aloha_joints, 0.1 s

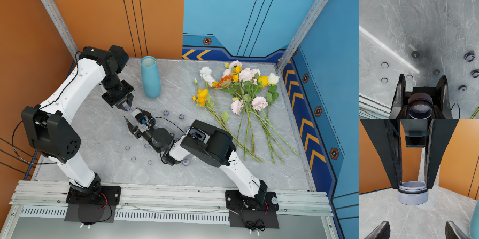R joints 63 134 62 81 18 -9, 298 181 127, 69 70 16, 70 -71 12, 59. L joints -16 99 97 -85 8 -62, 299 195 183, 0 -15 -99, 72 -69 10, 24. Camera -139 -12 837, 51 0 -86, 3 -100 2
[-0.282, 1.723, 1.688, -1.492, 0.138, -1.087, 0.25, 1.107, 2.333, 1.084, 1.417, 0.313, -0.160, 0.63]

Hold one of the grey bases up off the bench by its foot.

[-0.298, 1.710, 1.620, -1.428, 0.137, -1.100, 0.10, 1.107, 2.333, 1.084, 1.417, 0.313, -0.160, 0.64]
